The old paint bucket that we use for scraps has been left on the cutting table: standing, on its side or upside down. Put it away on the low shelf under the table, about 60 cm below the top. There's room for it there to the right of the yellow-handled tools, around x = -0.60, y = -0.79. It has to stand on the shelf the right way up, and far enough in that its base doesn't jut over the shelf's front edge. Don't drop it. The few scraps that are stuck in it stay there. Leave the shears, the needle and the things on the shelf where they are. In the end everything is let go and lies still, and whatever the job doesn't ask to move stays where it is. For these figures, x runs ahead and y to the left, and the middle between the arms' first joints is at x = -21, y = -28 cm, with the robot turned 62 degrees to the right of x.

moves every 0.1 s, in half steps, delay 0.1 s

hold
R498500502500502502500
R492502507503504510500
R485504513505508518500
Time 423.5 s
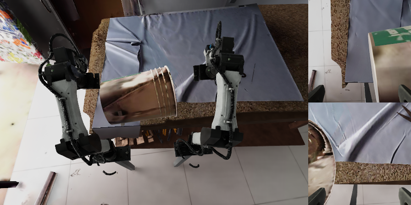C562 R558649363498587549600499507094 L419651353495589545600502507094

R474508522510514529489
R462508529513516541489
R456500533517520547488
R452490536522520551493
R450484536524520552489
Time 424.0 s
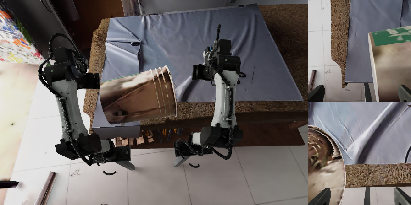C562 R554654367487586550598517496078 L419651353495589545600502507094

R450482536522518555493
R450480536520516555490
R450480536518516555493
R450480534516514555489
R450478532516514557492
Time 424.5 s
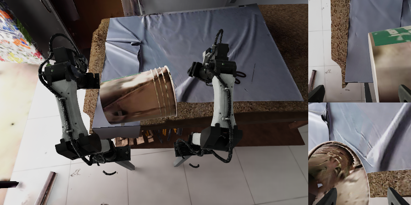C562 R546657372470577556588545485061 L419651353495589545600502507094

R448474530514512559489
R446474530513510561493
R446472528511508561492
R446472526511506561495
R446470524509502562500
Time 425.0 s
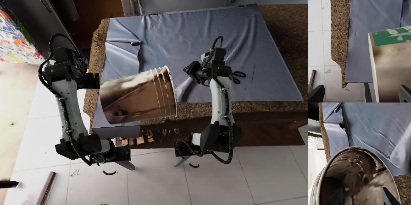C562 R540660376455567559570568477048 L419651353495589545600502507094

R447468520507500562500
R447466518506498560500
R449470514504496556500
R461468511505494544500
R464466507505492538500
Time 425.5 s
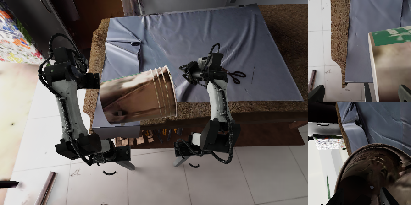C562 R532662380438551559542586471047 L419651353495589545600502507094

R466468504504490534500
R466480502502490534500
R470486502500490530500
R468486502500490530500
R468484502500488530500
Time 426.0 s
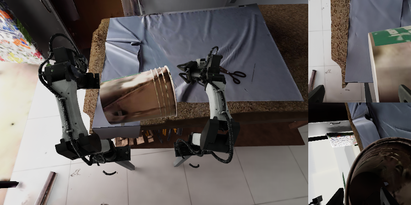C562 R529660381430542559529591470047 L419651353495589545600502507094

R472488500500488524500
R476488500501490518500
R480486497503490514500
R482488497505490510500
R484490497505492508500
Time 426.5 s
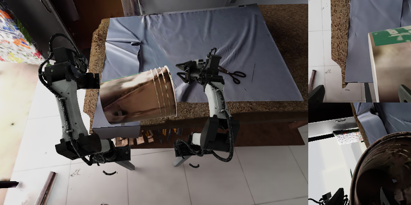C562 R527660381426536557520593468047 L419651353495589545600502507094

R486492497503492508500
R488494497502494506500
R494496498502496504500
R496498498
hold
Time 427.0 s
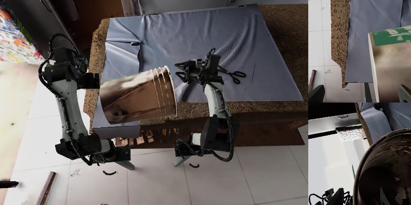C562 R525659381423532555518594470047 L419651353495589545600502507094

hold
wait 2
R496502498
R490502499500498500500
R470502500500494500500
R454500501502492502500
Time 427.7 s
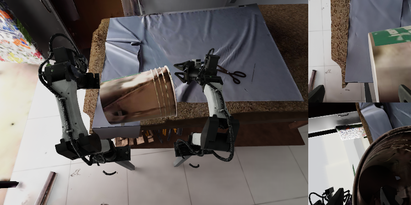C562 R523659380422532554518594471047 L419651353495589545600502507094

R440504502502492502500
R440506506500494502500
R445506512502498500500
R449504518502500500500
R467504518
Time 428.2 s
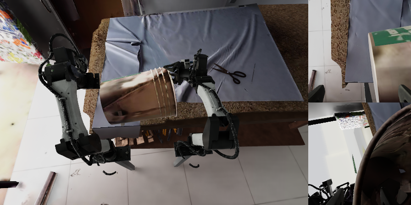C562 R509659378415529544519594473047 L419651353495589545600502507094

R481502519502508498500
R495502516502508498500
R495504512502506498500
R495506508
R497506508
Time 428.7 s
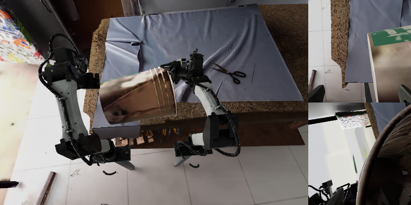C562 R506659379415528545518595474047 L419651353495589545600502507094

R497506508
R496506506500504496460
R496506506500504496460
R496500502502502498474
R500502500498502498486
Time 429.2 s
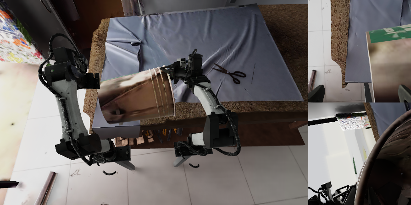C562 R505660380416528546518595475015 L419651353495589545600502507094

R504502502498502498486
R504502502498502498486
R502498500
R502496500500502498490
R493478492505498492490
R487462487509496487490
R481442481517492483490
R478428478522490478490
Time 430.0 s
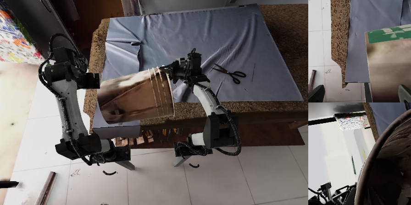C562 R504659380416531545520594473015 L419651353495589545600502507094

R474412470532486476490
R474402468538486473490
R473392462544484469490
R477384458548484464490
R482380449549484462490
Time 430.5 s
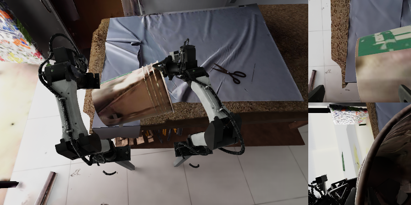C562 R495647375417538541534593485015 L419651353495589545600502507094

R488380447549486462490
R492384444549486462490
R494386444551486462490
R498390444552486464490
R502394442554486464490
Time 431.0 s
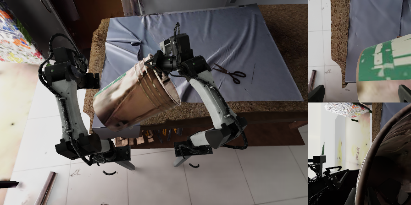C562 R487631364421548538555583508015 L419651353495589545600502507094

R506402443554486466490
R506408443554486468490
R508416447554486470490
R508422451556486472490
R507430459556486474490
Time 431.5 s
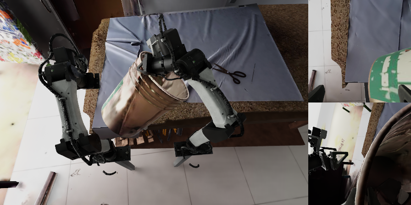C562 R481622350428560535569565532015 L419651353495589545600502507094

R508436467558486476490
R506440477560488476490
R503444488563490477490
R500446500567492477490
R497448510569496479490
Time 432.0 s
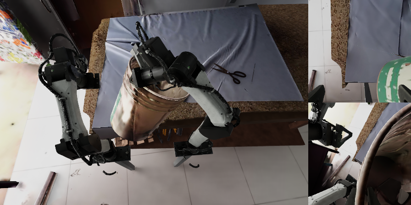C562 R475623335434568531571544555015 L419651353495589545600502507094

R492450523573500479490
R489452535577504478490
R487450547579510480490
R490444559577514486490
R497432564576516494490
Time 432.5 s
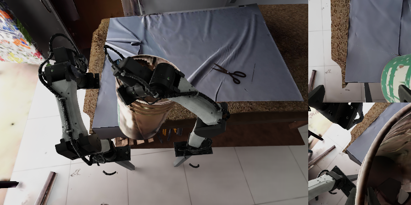C562 R466631326445576534568518571015 L419651353495589545600502507094

R503416566572516503490
R503408562567514509490
R501406562563514513490
R499408564561514514490
R499408566561514514490
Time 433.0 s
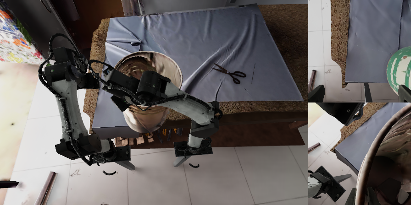C562 R463635326453577543568501573014 L419651353495589545600502507094

R499406568563516513490
R501404570563516513490
R505402572563516511490
R513400573561516514490
R520396575559516514490
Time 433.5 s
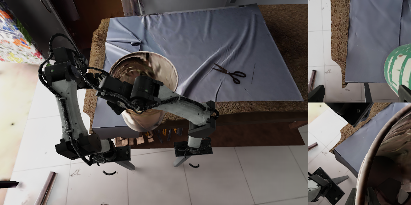C562 R458637325453576545567497574014 L419651353495589545600502507094

R524394574557516514490
R525392574557516514490
R527392574557516514490
R527394572557516514490
R527398568553516514490
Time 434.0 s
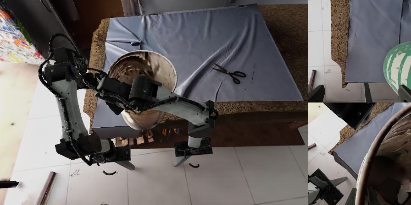C562 R457637326453574548567495574014 L419651353495589545600502507094

R528404560549516512490
R532414552543516511490
R533428546537516507490
R531450540530516502490
R523472536524516496490
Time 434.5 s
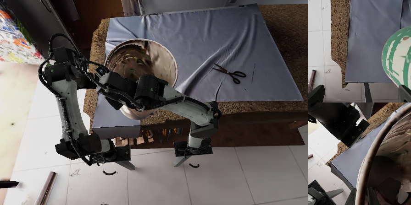C562 R458627329448564556568491573014 L419651353495589545600502507094

R514490531518514493490
R506500524514512493490
R503504518508510495490
R501506516506508496490
R501506514506508496490
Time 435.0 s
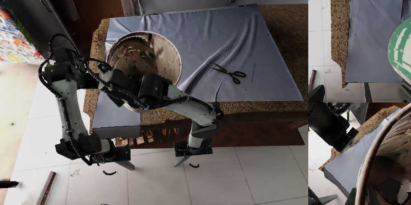C562 R460624332449560562570486570015 L419651353495589545600502507094

R501506514506508496490
R501506514506508496490
R501504514506508496490
R501504514506508496490
R501504514506508496490
R503502514506508498490
R507498512506508498490
R509494511506508500490
R509492511506508500490
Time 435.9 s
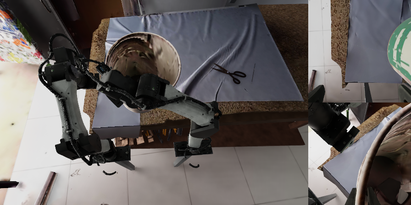C562 R459625332451561562570485570015 L419651353495589545600502507094

R515496513504508500490
R519500515504506498490
R542518523493506492490
R562536530483504489490
R558536520483502487490
R573544511479498486490
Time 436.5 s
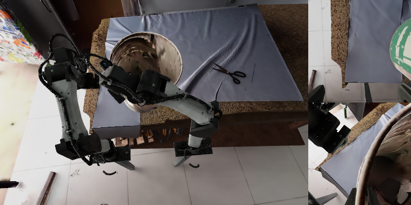C562 R462628337454564562573487568015 L419651353495589545600502507094

R578540500477494486490
R576538494475490488490
R570538493477492488490
R559542486479490487490
R549540480483490489490
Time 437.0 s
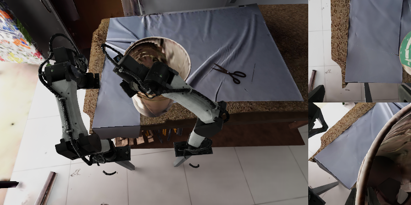C562 R472634343459573554573491567015 L419651353495589545600502507094

R538538475485490491490
R528534474488492495490
R524528474490492499490
R520516476492494501490
R519512481492496503490
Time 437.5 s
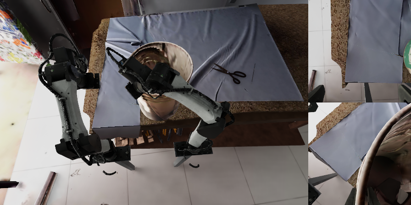C562 R476641343463579549571490570015 L419651353495589545600502507094

R517510483494498504490
R519516485494498502490
R519516483494498502490
R519512483494500502490
R519512483492500503490
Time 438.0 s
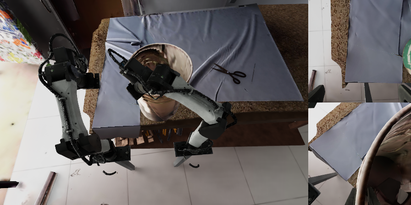C562 R476643343462579548570491571015 L419651353495589545600502507094

R517512483492500501490
R517512483492500501490
R517512481492498501490
R517512481492498501490
R517512481492498501490
R515510483492500501490
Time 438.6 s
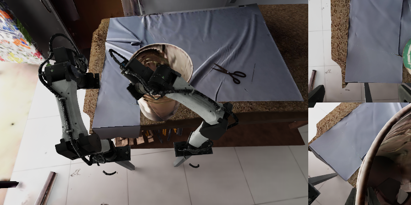C562 R476643343461578549570491571015 L419651353495589545600502507094

R511510483492500499490
R507512487492500499490
R505512490494500498490
R505512490494500498490
R503512490494500498490
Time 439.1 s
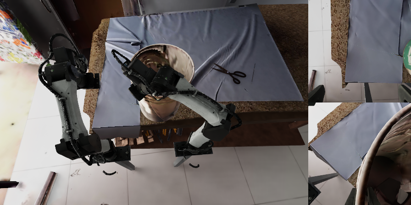C562 R478643342460578548570492571015 L419651353495589545600502507094

R499512492494500496490
R500512494494500496490
R500510494494500496490
R500510494494500498490
R500510494494500498490
R500510494494500498490
R500510494494500498490
R500510494494500498490
R500510494494500498490
R500510494494500498490
R500510494494500498490
R500510494494500498490
R500508494
R500508494496500496532
R500508494496500496532
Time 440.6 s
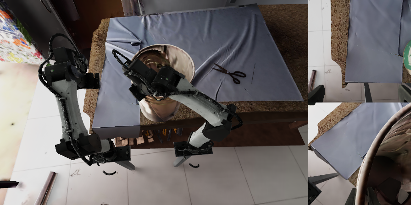C562 R478643342460578548570492571018 L419651353495589545600502507094

R498508496496500498525
R496512496
R494512496
R494512494
R494512494
R496504494496498500500
R498494494498498502500
R501462490507498508500
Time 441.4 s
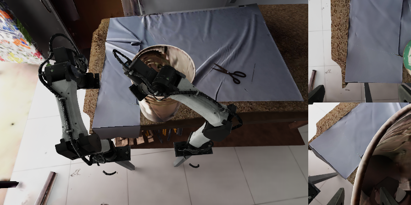C562 R479642342461578549571491570045 L419651353495589545600502507094

R505428486513498515500
R513394491522500522500
R524380498530502524500
R549400516528512522500
R568420531523518518500
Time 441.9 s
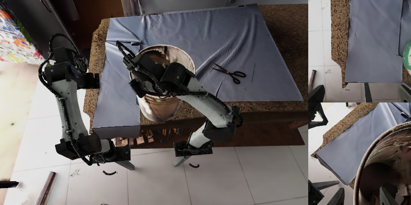C562 R480629341453570555571493570045 L419651353495589545600502507094

R569442533517518515500
R573460545513524511500
R574474549509528509500
R578484552505530510500
R559490538505522508500
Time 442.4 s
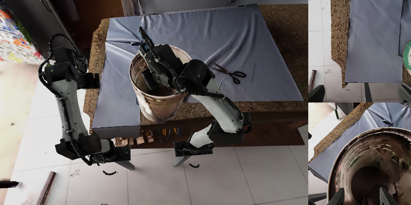C562 R494621348457562565581494558045 L419651353495589545600502507094

R557494536503520508500
R557496538501520510500
R568496547499526510500
R547494533501518510500
R544496529501516510500
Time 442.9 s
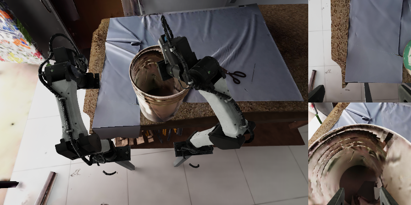C562 R509621357471562573591496540045 L419651353495589545600502507094

R552498530499518512500
R569500539499524512500
R548498529499516510500
R544502525499512510500
R548506529497512510500
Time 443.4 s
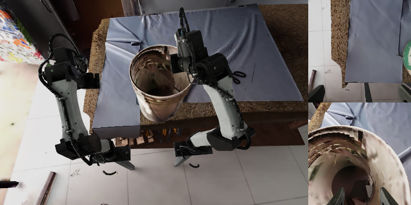C562 R522622363481564575597500524045 L419651353495589545600502507094

R561510534497516508500
R540508525496510506500
R528514520496500504500
R523518518494496504500
R525522518494494502500
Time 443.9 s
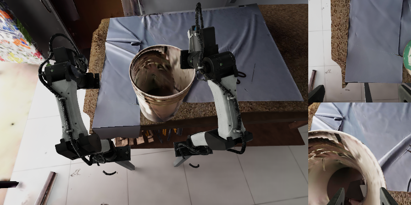C562 R534623367488565575599504512045 L419651353495589545600502507094

R517522517494492502500
R509520515494490502500
R507516514496492502500
R505516514496492502500
R503518514496492500500
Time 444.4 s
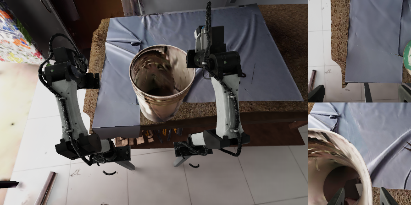C562 R540625369489567573599505511045 L419651353495589545600502507094

R505520514494492500500
R505520516494492500500
R503520514494494500500
R499516510496494502500
R494514506496494502500
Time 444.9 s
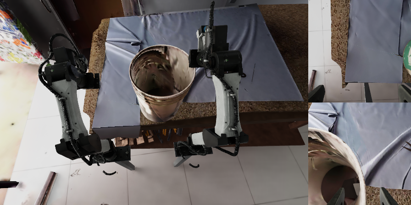C562 R542626370489568572599505511045 L419651353495589545600502507094

R494514506496494502500
R494512506496494502500
R494514506496494502500
R496512506
R496508506
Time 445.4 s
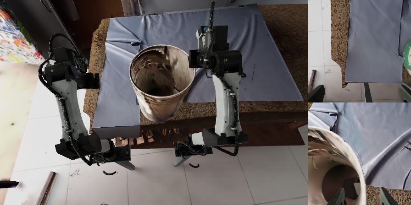C562 R542627370487569571599506513045 L419651353495589545600502507094

R496502506
R498498504
hold
R500496502
R500496502
R502496502
hold
R500496502
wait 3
R500502502
R500508504500502500500
R501528508496502498500
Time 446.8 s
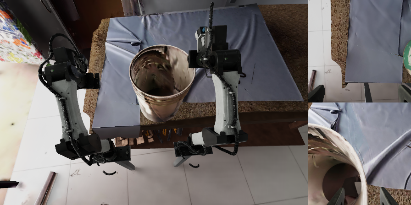C562 R541629371485570570599507514045 L419651353495589545600502507094

R501542510494502498500
R503554512492502499500
R503552512492502499500
R505546512494502498500
R505542512496502498500
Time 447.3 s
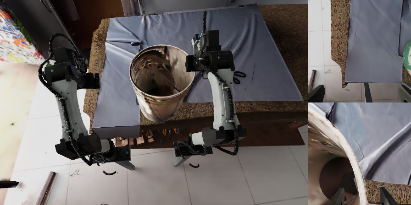C562 R541641373486577562599507513045 L419651353495589545600502507094

R505530510
R505518508500502498500
R504520506
R504522504494502496500
R504522502494502496500
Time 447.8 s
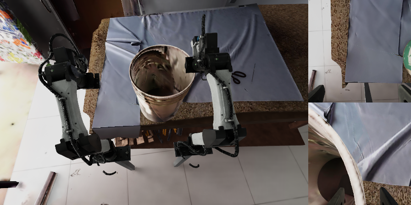C562 R541644374486577562599507513045 L419651353495589545600502507094

R504522502494502496500
R504522502494502496500
R504524500494502496460
R504524500494502496460
R502526496490500499475
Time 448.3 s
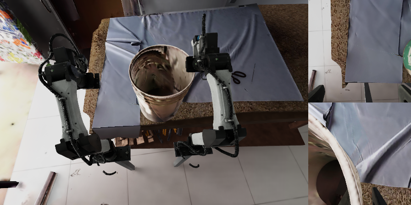C562 R541643374485576564599506516012 L419651353495589545600502507094

R506526504490506499488
R504526502490506501488
R504526502490506501489
R504522502490506501490
R504516502490506503490
R504492504492506507490
R504470504497506510490
R504448502499506514490
R506426494503508520490
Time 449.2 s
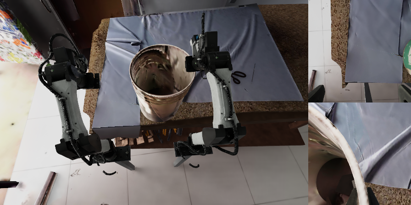C562 R541643376485577562598506516012 L419651353495589545600502507094

R503424486507508520490
R500422478512508521490
R490426477516506521490
R484428479516504523490
R479428484518502523490
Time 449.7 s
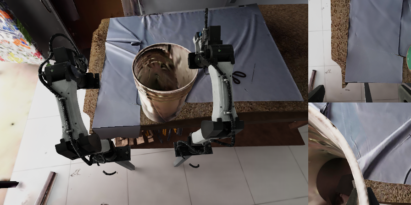C562 R544641376488580559599505513012 L419651353495589545600502507094

R479428486518502523490
R479430486518502523490
R479430486518502523490
R477432488520502523490
R474434496520500525490
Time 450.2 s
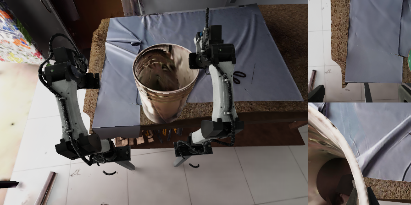C562 R545641374489581557599505512012 L419651353495589545600502507094

R470438504522500524490
R471442510524500524490
R471452514522498522490
R471460514520496521490
R473464514519492517490
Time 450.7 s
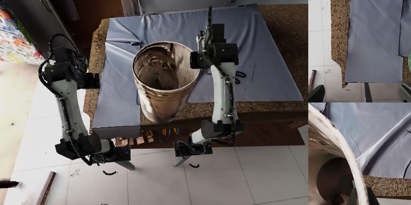C562 R545637373489580558599508508012 L419651353495589545600502507094

R477466514519492513490
R483472515515494509490
R489482515512496505490
R493490515506498504490
R497496510
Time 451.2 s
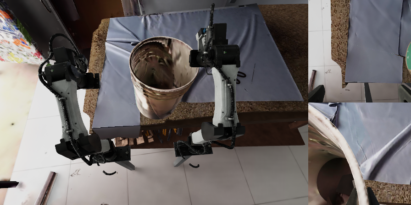C562 R542633373482575563598513511012 L419651353495589545600502507094

R496500506
R496502504
R496504502
R496504502
R496504502
R496504502
R496504502
R496504502
R496502502
R496504502
R496504502
R500502500
R504502500500502500490
R527502488500512498490
R553502478500522498490
R578502466500534494490
R593502453499540492490
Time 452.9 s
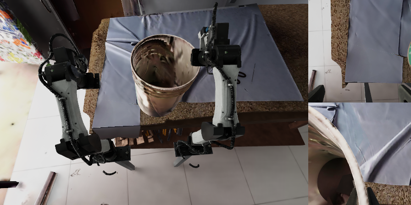C562 R546633374485574565599514507013 L419651353495589545600502507094

R585502450499538490490
R586506448497540488490
R588510445495542488490
R586516448493540488490
R590516439491542489490
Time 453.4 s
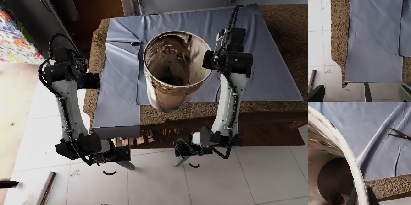C562 R561630368502572569598512485013 L419651353495589545600502507094

R591516433491544489490
R587516431491542491490
R585516426491542491490
R583516424489542493490
R579516424489540493490
